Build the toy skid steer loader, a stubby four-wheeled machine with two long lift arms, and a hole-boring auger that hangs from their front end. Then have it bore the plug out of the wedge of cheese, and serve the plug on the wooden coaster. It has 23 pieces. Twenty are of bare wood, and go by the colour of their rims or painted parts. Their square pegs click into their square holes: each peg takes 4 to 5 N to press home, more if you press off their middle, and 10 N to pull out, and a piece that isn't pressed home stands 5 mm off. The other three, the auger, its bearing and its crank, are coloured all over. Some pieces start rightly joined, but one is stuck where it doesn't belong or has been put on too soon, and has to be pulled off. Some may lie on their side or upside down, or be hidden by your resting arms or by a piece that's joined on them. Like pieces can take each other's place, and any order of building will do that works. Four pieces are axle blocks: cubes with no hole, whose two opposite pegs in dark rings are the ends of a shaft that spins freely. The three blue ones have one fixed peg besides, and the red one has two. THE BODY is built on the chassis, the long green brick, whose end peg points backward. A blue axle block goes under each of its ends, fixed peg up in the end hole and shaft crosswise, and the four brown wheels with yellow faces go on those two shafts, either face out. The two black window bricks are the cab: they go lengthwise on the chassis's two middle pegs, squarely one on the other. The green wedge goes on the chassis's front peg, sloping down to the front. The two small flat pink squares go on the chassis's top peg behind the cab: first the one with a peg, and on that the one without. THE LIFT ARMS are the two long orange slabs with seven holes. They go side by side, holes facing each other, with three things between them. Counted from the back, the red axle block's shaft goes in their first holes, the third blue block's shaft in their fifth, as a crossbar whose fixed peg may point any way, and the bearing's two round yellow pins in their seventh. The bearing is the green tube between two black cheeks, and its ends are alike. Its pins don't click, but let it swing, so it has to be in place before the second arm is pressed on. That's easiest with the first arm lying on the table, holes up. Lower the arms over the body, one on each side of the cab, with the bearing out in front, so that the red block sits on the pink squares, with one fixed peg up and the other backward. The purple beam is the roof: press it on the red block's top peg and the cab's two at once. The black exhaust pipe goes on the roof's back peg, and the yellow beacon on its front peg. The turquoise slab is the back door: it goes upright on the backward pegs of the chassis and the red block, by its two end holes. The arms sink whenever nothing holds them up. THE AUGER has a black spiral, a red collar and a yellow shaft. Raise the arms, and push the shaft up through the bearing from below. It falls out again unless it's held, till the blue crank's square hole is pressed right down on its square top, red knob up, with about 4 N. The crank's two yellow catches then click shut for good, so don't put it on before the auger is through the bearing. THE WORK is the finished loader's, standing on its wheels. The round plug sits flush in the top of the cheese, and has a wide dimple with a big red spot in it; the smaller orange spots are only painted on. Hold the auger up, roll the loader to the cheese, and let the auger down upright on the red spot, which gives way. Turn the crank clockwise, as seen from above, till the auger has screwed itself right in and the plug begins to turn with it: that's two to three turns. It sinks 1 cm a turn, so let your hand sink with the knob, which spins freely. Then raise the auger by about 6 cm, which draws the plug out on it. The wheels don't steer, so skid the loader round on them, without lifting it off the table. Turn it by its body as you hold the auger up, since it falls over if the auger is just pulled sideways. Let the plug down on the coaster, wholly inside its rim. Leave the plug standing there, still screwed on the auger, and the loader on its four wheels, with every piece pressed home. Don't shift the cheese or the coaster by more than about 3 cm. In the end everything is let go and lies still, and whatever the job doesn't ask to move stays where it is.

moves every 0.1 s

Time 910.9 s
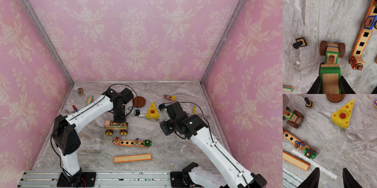C550 R531669337476587544587500549042 L470684352502600506509506401031

L512503501498507498490
L512503501498507498490
L511504500498507498490
L511501500498506498490
L511500500499505498490
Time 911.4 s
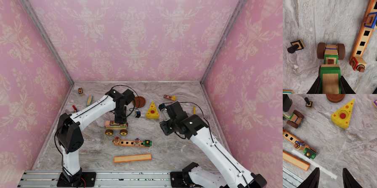C550 R531669337476587544587500549042 L470688352499600502505502400031

L511501500498505498490
L511502500498505498490
L510500500499505498490
L510498500499505497490
L510495500500504497490
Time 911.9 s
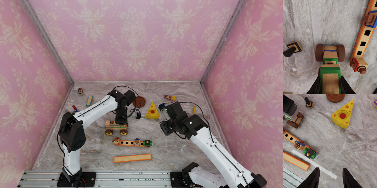C550 R531669337476587544587500549042 L471690352497600500502500400031

L510495501500503497490
L510495501501503497490
L510495501501503496490
L508495500500502497490
L506496500
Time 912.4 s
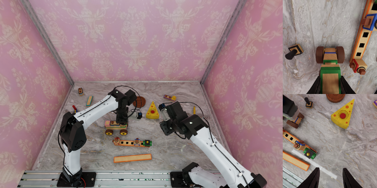C550 R531669337476587544587500549042 L473689352499600500500500400031

L503497500
hold
L499502499
L499502499
L499502499
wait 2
L495501500
L491501501501500500490
L488501501
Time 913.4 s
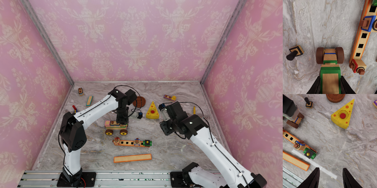C550 R531669337476587544587500549042 L473690351499600499499499400031

L486500502
L490495504503500498490
L493494506504500497490
L496495505504500497490
L497496504504499497490
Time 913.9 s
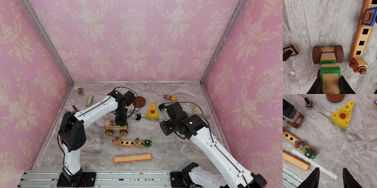C550 R531669337476587544587500549042 L470692351498600497498497400031

L497496504504499497490
L497496504504499497490
L497496504503499497490
L497496504503499498490
L497496504503499498490
